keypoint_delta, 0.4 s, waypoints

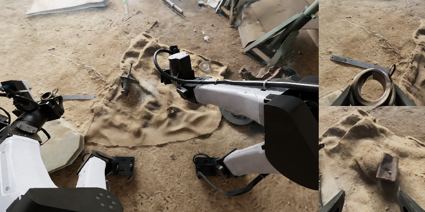R 49 458 375, -19 57 80, 97 1 23, 74. L -409 396 184, -23 51 83, 96 0 27, 56. Camera 589, 0 93 38, 100 0 0

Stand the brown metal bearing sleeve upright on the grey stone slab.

R495536526546500532560497483 L448555429405492486449494447
